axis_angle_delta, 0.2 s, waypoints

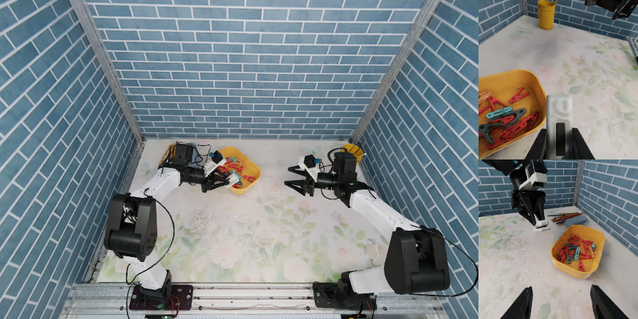R 342 -129 223, 33 91 -26, 94 -33 5, 59. L 362 105 170, 15 -89 -44, -96 -24 16, 25. Camera -132 66 881, 64 -2 -77, 0 -100 2

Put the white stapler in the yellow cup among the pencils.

right position: -0.9 2.9 0.2; rotation: 0.05 0.24 0.97 10.7; gripper: 5.8
left position: -1.4 -3.8 3.0; rotation: -0.55 -0.59 -0.59 10.7; gripper: 0.0
